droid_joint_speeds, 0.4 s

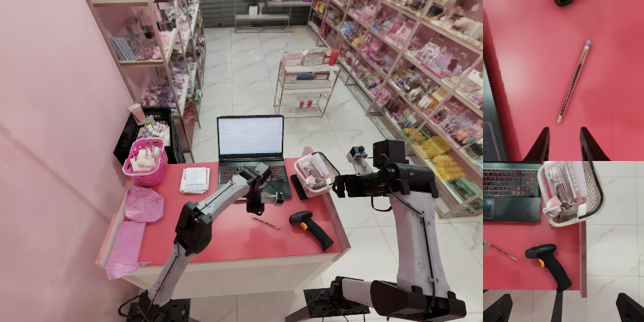R joints -12 76 98 -84 -7 -11, 274 -347 326, 48 2 -87, 1 -100 -2, 95. L joints -44 140 131 -73 13 52, 333 -73 86, -7 -25 -96, -99 14 3, 30. Camera -81 24 901, 65 -4 -76, -6 -100 -1

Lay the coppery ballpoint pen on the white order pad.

[0.00, 0.00, 0.00, 0.00, 0.00, 0.00, 0.00, -0.01, 0.11, 0.08, 0.00, 0.10, 0.35, 0.68]
